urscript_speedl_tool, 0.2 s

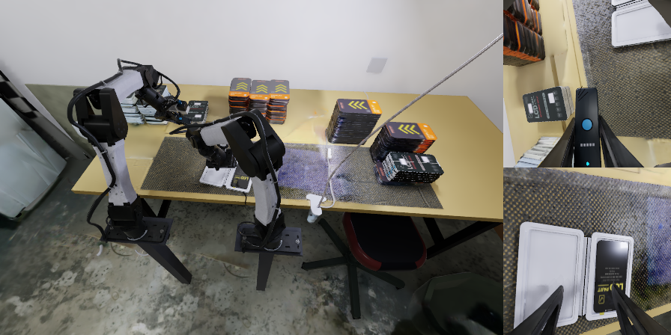R -97 680 567, 26 89 38, 96 -22 -16, 63. L -307 596 749, 47 87 17, -24 31 -92, 31. Camera 737, 0 78 63, 100 0 0

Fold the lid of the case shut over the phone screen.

speedl(in_tool([0.019, -0.116, -0.043, -0.45, 0.11, -0.24]), a=5) # right
rq_move(113) # right
speedl(in_tool([0.000, 0.000, 0.000, 0.00, 0.00, 0.00]), a=5) # left
rq_move(188) # left
